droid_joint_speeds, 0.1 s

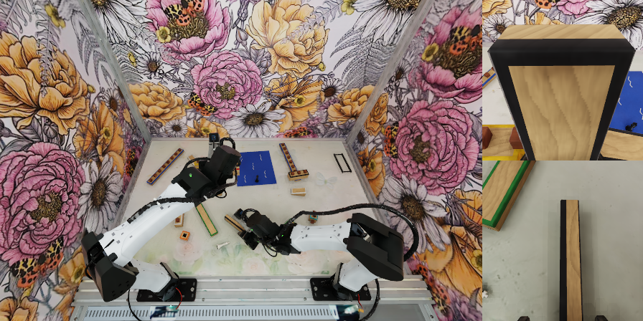R joints 63 92 40 6 8 8, 200 35 41, 43 54 -72, 79 -62 1, 43. L joints -44 80 82 -44 -41 -29, 340 131 309, 86 8 -50, 9 -100 -1, 31. Camera -124 54 866, 64 -1 -77, -1 -100 1

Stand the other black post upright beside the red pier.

[-0.01, 0.14, 0.05, 0.10, 0.00, -0.01, 0.55, 0.00, 0.00, 0.00, 0.00, 0.00, 0.00, 1.00]
